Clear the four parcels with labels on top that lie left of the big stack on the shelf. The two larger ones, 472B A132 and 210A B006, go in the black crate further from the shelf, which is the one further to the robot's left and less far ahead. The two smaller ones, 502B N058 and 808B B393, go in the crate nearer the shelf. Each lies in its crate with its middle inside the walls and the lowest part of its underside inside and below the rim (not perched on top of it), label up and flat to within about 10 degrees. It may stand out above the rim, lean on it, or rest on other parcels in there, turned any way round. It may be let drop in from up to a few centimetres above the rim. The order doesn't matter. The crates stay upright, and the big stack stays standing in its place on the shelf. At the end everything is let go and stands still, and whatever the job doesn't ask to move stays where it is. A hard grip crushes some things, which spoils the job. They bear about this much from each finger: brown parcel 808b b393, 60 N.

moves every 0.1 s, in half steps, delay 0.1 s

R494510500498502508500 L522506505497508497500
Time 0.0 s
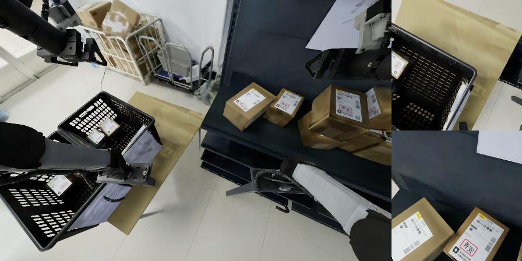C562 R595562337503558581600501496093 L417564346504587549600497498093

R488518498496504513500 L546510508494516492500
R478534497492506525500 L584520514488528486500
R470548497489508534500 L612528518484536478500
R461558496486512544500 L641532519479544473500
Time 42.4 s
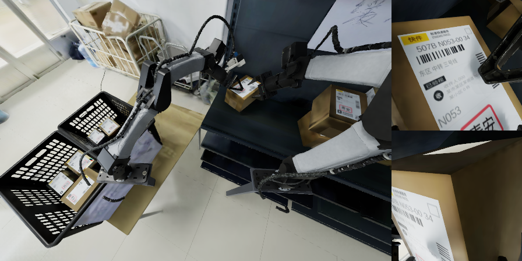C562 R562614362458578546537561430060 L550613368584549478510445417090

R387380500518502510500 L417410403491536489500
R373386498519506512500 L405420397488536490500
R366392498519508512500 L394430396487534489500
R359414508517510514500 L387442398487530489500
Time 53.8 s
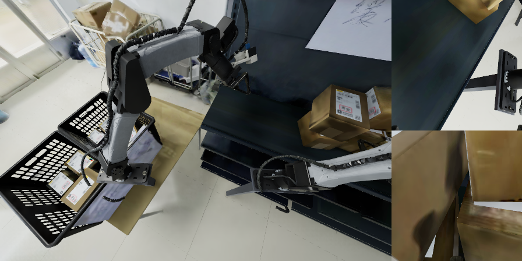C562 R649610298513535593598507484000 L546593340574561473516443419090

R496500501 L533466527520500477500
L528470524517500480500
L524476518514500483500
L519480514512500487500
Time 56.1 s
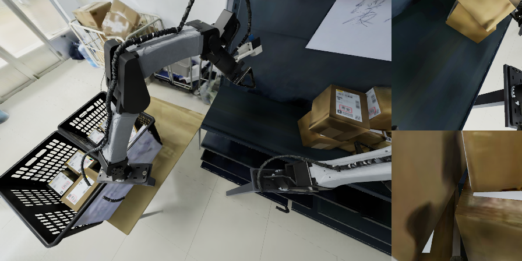C562 R650616297512535593598511483000 L550589344581555478511450414090

R530568505497500495500
R521558513497500495500
R513554519
R509546524
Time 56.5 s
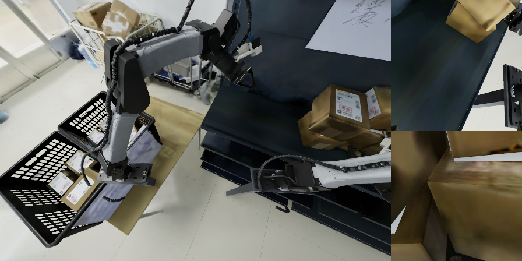C562 R652624298514535593598508483000 L550589344581555478511449414090

R509542524
R502534521
R495528517
R485520514501496498500
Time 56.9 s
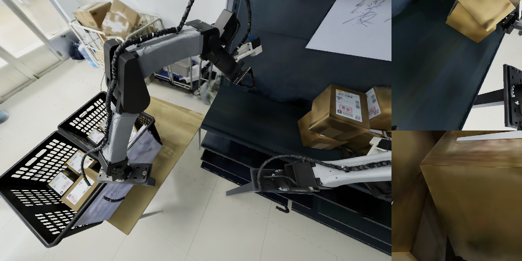C562 R652629301514535593598507483000 L550589344581555478511449414090

R477514514501494496500
R475510519502490494500
R471508526502490492500
R475504534501488490500
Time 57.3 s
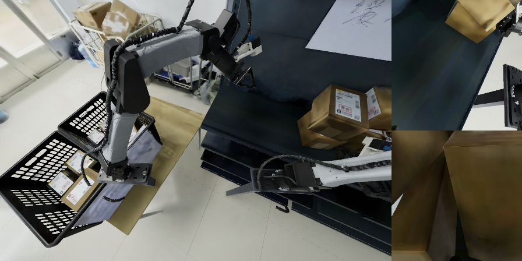C562 R648630302512535593599507484000 L550589344581555478511449414090

R475500538502490492500
R484496543502490492500
R488494546504492495500
R488496553503494499500
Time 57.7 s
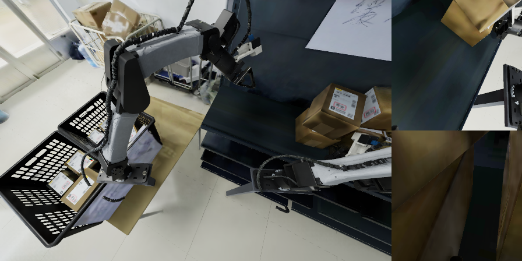C562 R643631309508535593599505490000 L550589344581555478511449414090

R488496557501494503500
R476496549497494510500
R468496540492496512500
R452498531483496520500
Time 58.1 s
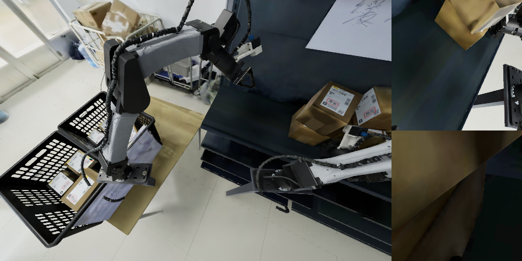C562 R638630316502536593600508494000 L550589344581555478511449414090

R439502529475496526500
R432506529466494533514
R424512529459496537506
R425516527458498539500
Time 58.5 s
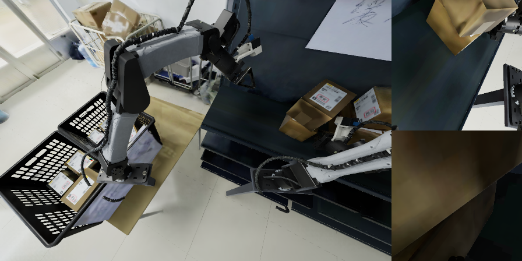C562 R629629322494547588599517498008 L550589344580555478511449414090

R427520525458500539500
R450522512466504533505
R470522501475506526505
R493516496484506516500
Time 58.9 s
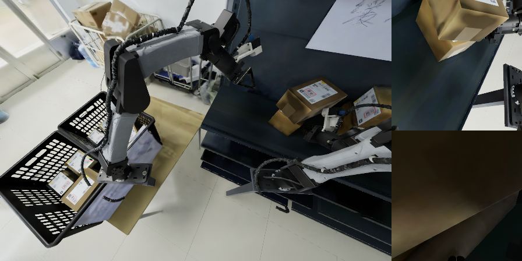C562 R620631325485558580595530496003 L550589344580555478511449414090

R500508500491504508500
R505502504
R508500507
R508498507
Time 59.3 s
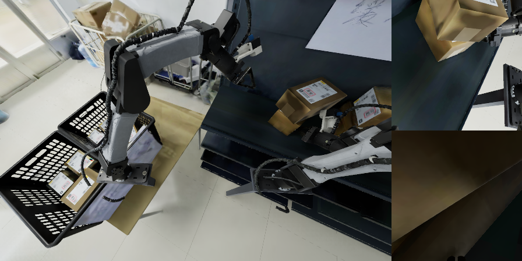C562 R618633324483561577593536492004 L550589344580555478511449414090

R508498507
R505500504
hold
hold
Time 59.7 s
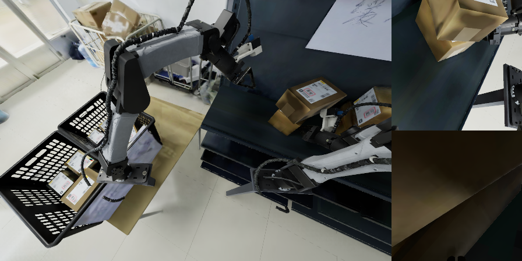C562 R619633324483561577593535492004 L550589344580555478511449414090

hold
hold
hold
R515500498502508501500
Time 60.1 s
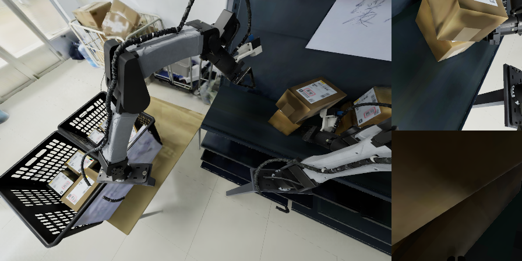C562 R619633325484561577593535492004 L550589344580555478511449414090

R530502497503516503500
R547500511508528509500
R560498523512538514500
R564494537517544518495
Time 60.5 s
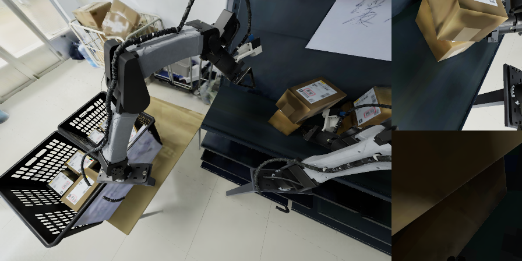C562 R624633326489559580591538484004 L550589344580555478511449414090

R562492543519546521495
R551490543519542521500
R548486542520538517500
R535484534517532512500
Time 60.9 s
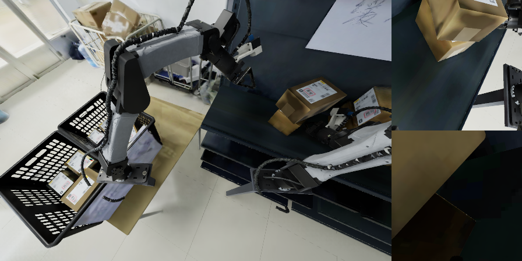C562 R632633332499552585582549471000 L550589344580555478511449414090

R522486530514526509500
R506492521505520510514
R498500514498516512514
R483508507490512518523
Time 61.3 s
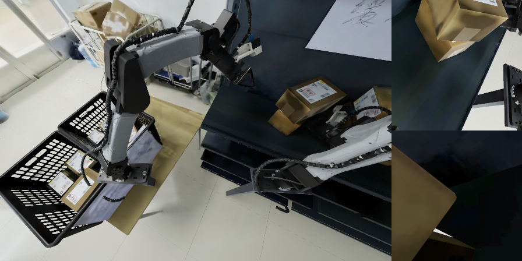C562 R633633336504550587576554465013 L550589344580555478511449414090

R466510508485508522513
R450508512481502526511
R443504514481498528505
R441504513483494528500
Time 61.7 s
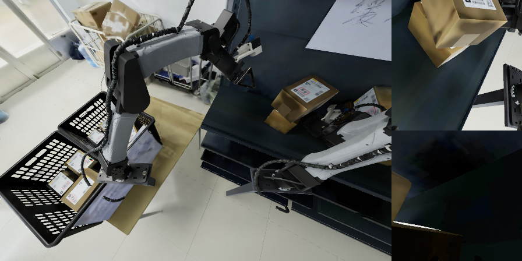C562 R628634339501556583571559460028 L550589344580555478511449414090

R439504512483492528500
R437504514488490526500
R434502515493486523500
R441500513500486519500
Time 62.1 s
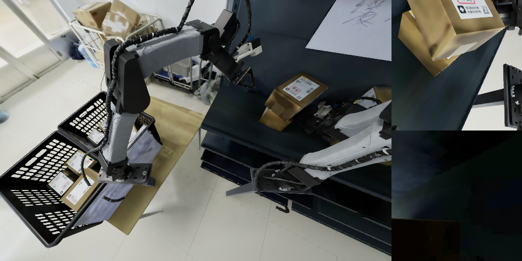C562 R618636342488561578565564460029 L550589344580555478511449414090

R447498515505486516500
R465496506507488513500
R478498495507490511500
R491494474506492508505 L503500503501502498500
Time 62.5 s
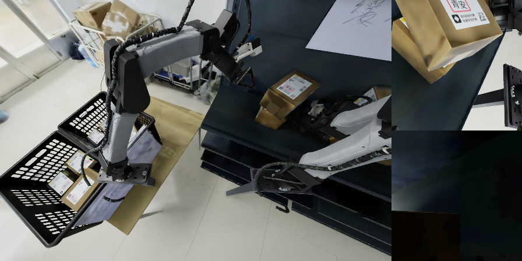C562 R613636344482560578564568463029 L550589344580555478511449414090

R499488458504494508505 L509500505501504496500
R500464441498504512509 L518500508503508490500
R498440432495510515506 L529498513505512485500
R492406439489520522511 L541504517507516477500
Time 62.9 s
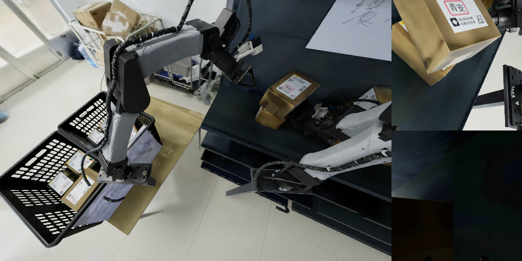C562 R616632338482560578559570460039 L551587344582553478509451413090

R486392445484526533508 L548510521506520475500
R475384452479526540513 L548514521506520473500
R467388452475528545509 L548506521510520469500
R449400457470526547517 L542502519510520468500
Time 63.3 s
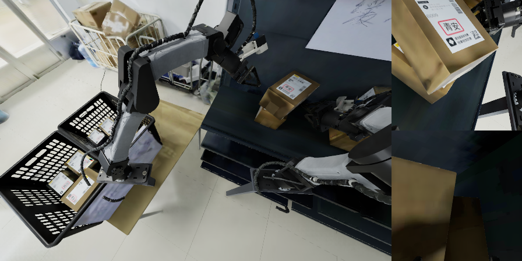C562 R616610333485560579548574453055 L558589347585545473497453412090

R434406464467524546512 L543496522513522466500
R417414478463516545515 L543496524515522465500
R405418489459512544510 L539502523515522465500
R403438495457508543508 L533510516512520468500
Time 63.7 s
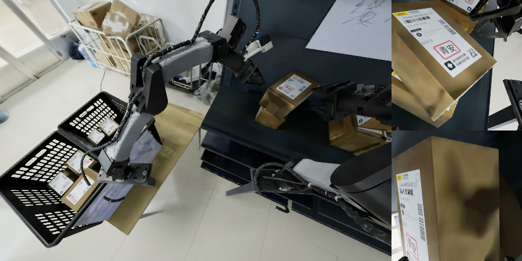C562 R605592332478566572532575442075 L564588349588534468482460410090

R407454496455506538500 L531508516511520470500
R427488498461508530500 L525506514511516472500
R445510502468510521500 L522504511512514476500
R475518494477512512500 L510506507507510483500
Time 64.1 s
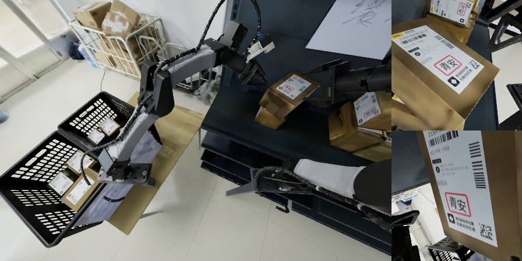C562 R592586334466571561524569432078 L568588350589526463472467410090

R495512494486510506500 L508510509504508489500
R506506494493510502500 L504516508502506492500
R506502495496506499500 L504518508501504496500
R506500495 L502518507
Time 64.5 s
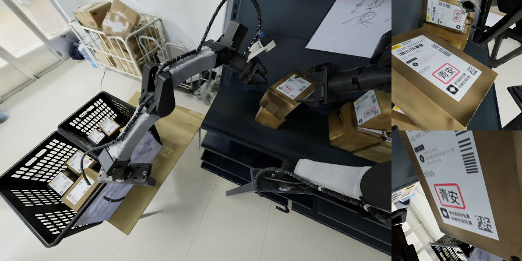C562 R589588334465574557518565427078 L569587350590522461468471410090

R506498495 L501518509
R504498495 L500518508
R503496497 L500510506
R503496499
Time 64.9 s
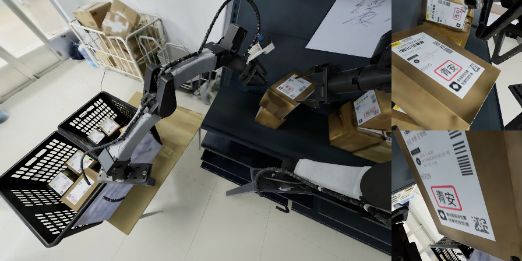C562 R589588334466575556518564425078 L570590351589522461468470410090

R503496499 L500494500
R501494498 L500494500
R500496500
hold
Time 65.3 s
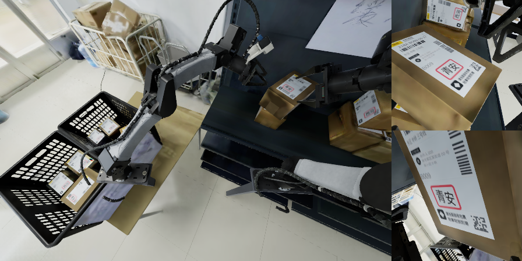C562 R589588333466575557519564426078 L570589351589521460467471410090

hold
L500506500
L501506498
L500506500
L500506500
L500506500
L500506500
L500506500
L500506500
L501504498
L500504500
L501504498
R515506492501490496500 L507520498500502494500
R528510486503480490500 L513536498502504488500
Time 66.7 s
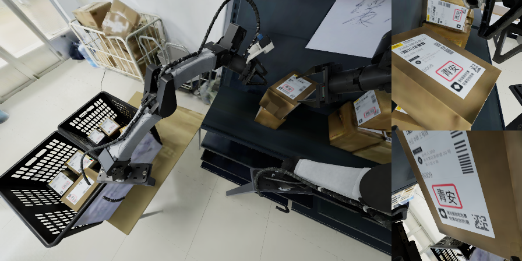C562 R590587333466575557519565426078 L570590351589521460467472410090

R531530487505462491500 L515554492502506488500
R522546490506446494500 L517538486505506485500
R502552494504448499500 L515524486507506485500
R490546497506458502500 L512522487505504489500
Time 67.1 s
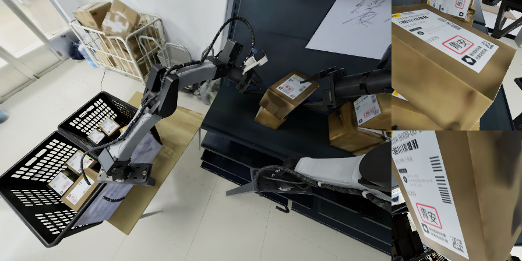C562 R597594332462577551532563429078 L570603351589520459466470411090

R479538500508470502500 L512504489505504491500
R477542501507480504500 L510494488504504493500
R470536509505488506500 L507490490502504494500
R466524521503492505500 L507490490
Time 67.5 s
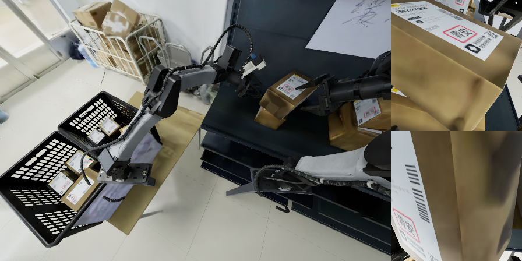C562 R596600333458577549539564434078 L571604351589518459465472411090

R456510526505506506500 L507490492
R455508524502520507500 L507492492
R454506519500532506500 L505492491
R459500523501538504500 L504492495
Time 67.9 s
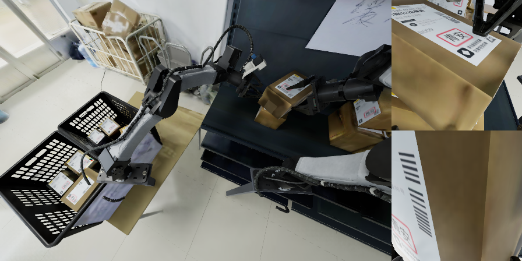C562 R589601336459575551536565433078 L572604350589517458463473411090

R479500514501538504500 L501494498
R498504506498534506500 L500496500
R518508491499528504500 L499496502
R521510479497522503500
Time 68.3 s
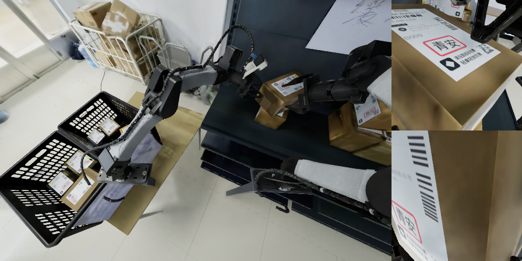C562 R587599338467574558525566430078 L572603350589517458463473411090

R515512478497514501500
R509512484497508501500
R500514487
R497516489
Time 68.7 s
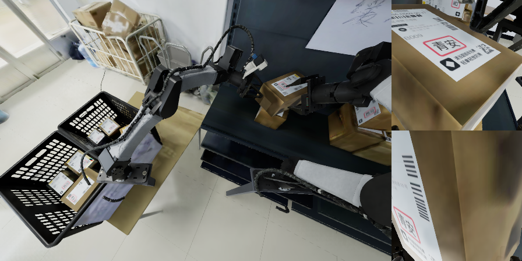C562 R589599336470574561521567429078 L572603350589517458463473411090

R497514491
R497514491
R498512493
R499506496
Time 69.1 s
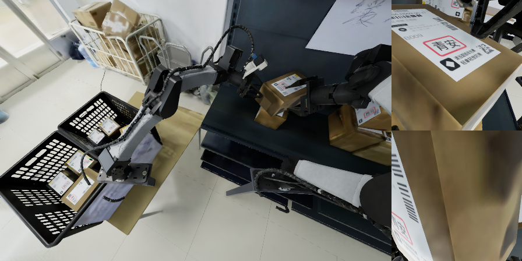C562 R589601335470574559520566428078 L572603350589517458463473411090

hold
hold
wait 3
R493500510
R486500523
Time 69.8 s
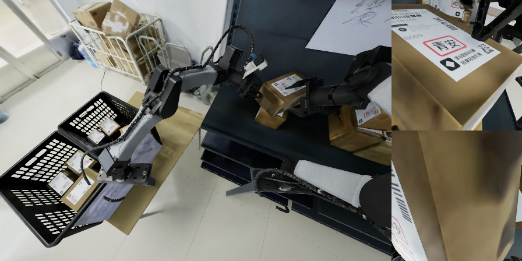C562 R589601335470575559520566427078 L572603350589517458463473411090

R475498532
R465498537
R477486547509500499500 L505486478501506496500
R490472558515502498500 L509476457500512494500
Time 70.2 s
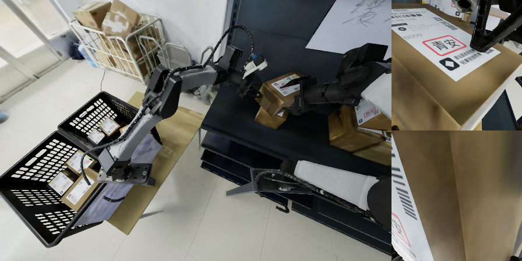C562 R583601338469575558521565427078 L572604350589517457463473411090

R500460561524500497500 L510470440498518493500
R501446565530498497500 L510468428498522493500
R501442565533494496500 L509468425496524492500
R500440567535494494500 L508468421497526491500
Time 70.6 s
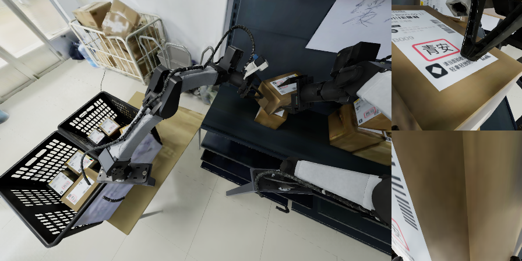C562 R583602339469575558518564426078 L572603349589517457462473412090

R496446553533490496500 L506478427496526492500
R492450539531490495500 L504488432494526494500
R492450539531488495500 L504488432493526496500
R492450539533488496500 L504486432493526496500
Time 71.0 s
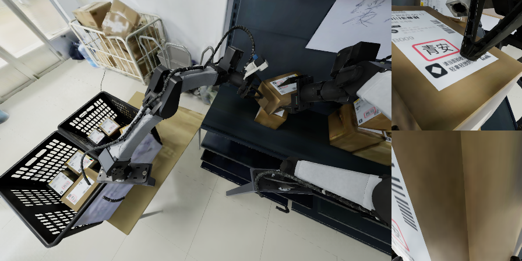C562 R583602339469575558518565426078 L572603349589516457462473412090

R491438541533490494500 L498474426493526496500
R490424545535492494500 L493462422493526496500
R489420543537492495500 L491458422493526496500
R487418542537494495500 L491452422493526496500
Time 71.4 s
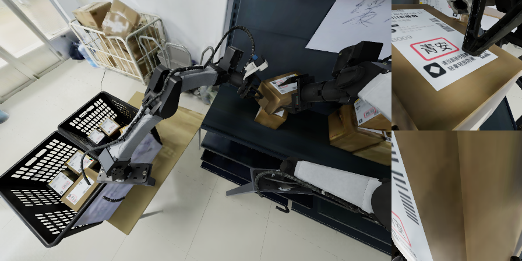C562 R583600338470575559518566427078 L572603348589516457462472412090

R486410539539494496500 L489446421493526496500
R482404538539494496500 L485440420493526496500
R475390528539494497500 L478422416494526498500
R469378520540494498500 L471404413494524498500
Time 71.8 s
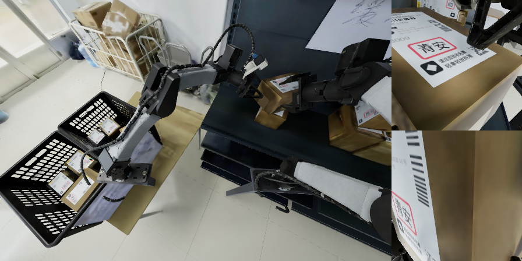C562 R581596337471573562518568429079 L570601347588518456462470412090

R463366510540494500500 L462386408496522499500
R458364499537494503500 L457376405497520497500
R450366491532492506500 L451370397496520499500
R445372483527490508500 L446370391496518501500
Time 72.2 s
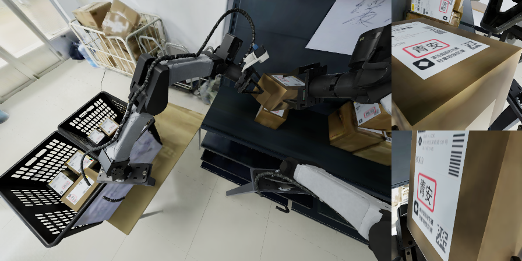C562 R575582333469566568518574436079 L564589343588521457465466413090

R437396480521486513500 L437392386491516508500
R433418479516482516500 L430416384490512512500
R427478498505474518500 L428458389489506515500
R424524516496468520500 L429490398488502517500
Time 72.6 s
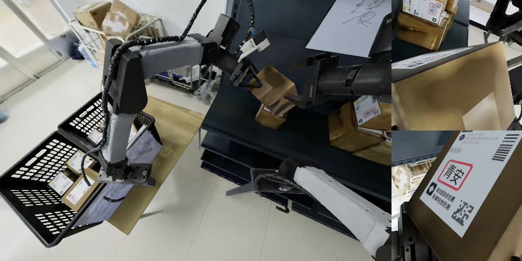C562 R566574325461563567518576438079 L553579334587527459472460413090

R418554533490456520500 L430518415485494522500
R417566545488448519500 L431536426481490528500
R417534564492440520507 L438526445476484528500
R418496573502434521507 L442506459475480528500
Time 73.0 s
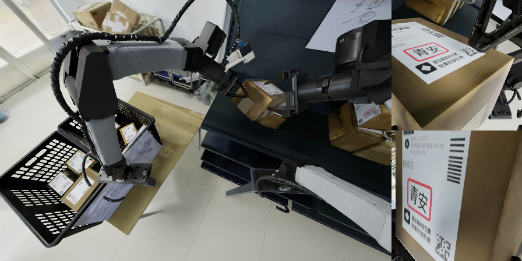C562 R555589324444571542524563426082 L541588330586541469493450413090

R422456587514432529507 L450474478477474520500
R425432592522430536500 L453454489481470515500
R434428584532440539500 L466448494486474506500
R444434572532448544500 L481452494490480499500
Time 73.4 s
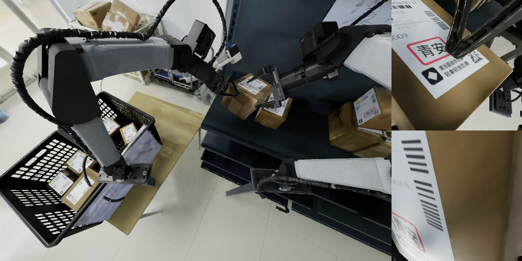C562 R549591334431570519536557426089 L533587335585549483515446417090

R456454553532462539500 L501498490488490498500
R465468544528472536500 L516536488487498500500
R471480533526480531500 L524542484490508497500
R475486532525484529500 L530538484496514492500
